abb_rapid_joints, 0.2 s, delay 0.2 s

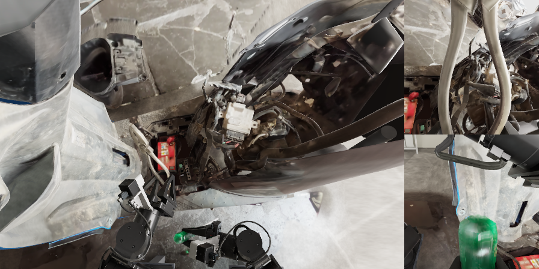R joints 33 51 54 -21 -46 -24, 165 47 662, 16 97 -21, 98 -12 18, 26. L joints -22 55 71 -31 -7 -32, 308 110 720, 93 -24 -27, -9 -87 48, 49. Camera 216 4 1357, 33 1 -94, 3 -100 0
T_ROB_R: MoveAbsJ [32.7,50.6,53.6,-20.6,-46.0,-24.5], vmax, fine, tool0;
T_ROB_R: g_MoveTo 25.8;
T_ROB_L: MoveAbsJ [-22.2,54.6,71.0,-31.5,-6.7,-32.1], vmax, fine, tool0;
T_ROB_L: g_MoveTo 48.6;

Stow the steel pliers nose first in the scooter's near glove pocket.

T_ROB_R: MoveAbsJ [31.4,49.8,55.9,-15.5,-49.8,-23.6], vmax, fine, tool0;
T_ROB_R: g_MoveTo 0.0;
T_ROB_L: MoveAbsJ [-27.3,52.6,72.6,-19.4,-17.9,-41.8], vmax, fine, tool0;
T_ROB_L: g_MoveTo 7.2;
